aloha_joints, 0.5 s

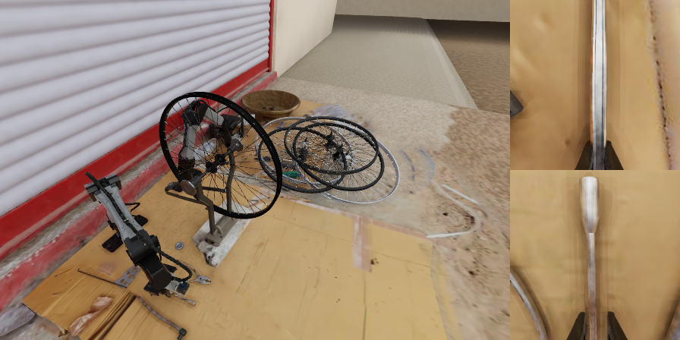R joints -18 111 74 -41 -4 -23, 380 -319 22, 21 1 -98, 10 -100 2, 19. L joints 83 112 69 -31 5 20, 60 607 2, 11 25 -96, 89 -45 -2, 11. Camera 837 -520 887, -37 70 -61, 88 47 0
[1.455, 1.962, 1.197, -0.546, 0.082, 0.344, 0.12, -0.308, 1.942, 1.289, -0.715, -0.069, -0.402, 0.21]

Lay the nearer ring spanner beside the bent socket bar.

[1.448, 1.808, 1.334, -0.791, 0.105, 0.339, 0.00, -0.315, 1.876, 1.445, -0.964, -0.078, -0.389, 0.21]
